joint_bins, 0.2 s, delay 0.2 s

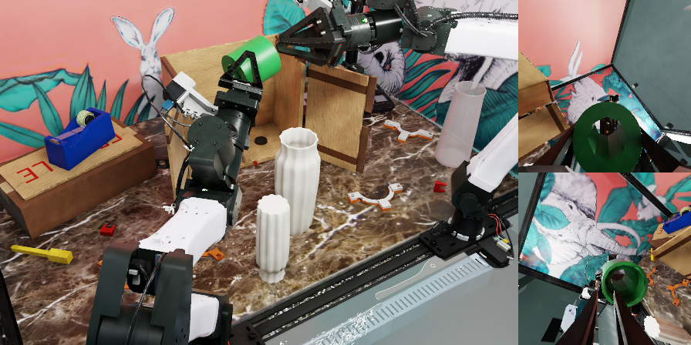R joints 46 67 70 -5 -32 57, 202 24 422, 23 97 -3, 50 -14 -85, 24. L joints -43 46 24 51 1 -74, 216 96 383, 63 -61 47, -52 12 85, 70. Camera -474 480 797, 67 -40 -62, -51 -86 0

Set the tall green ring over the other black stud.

130 131 130 129 130 128 64 127 128 128 128 127 128 151
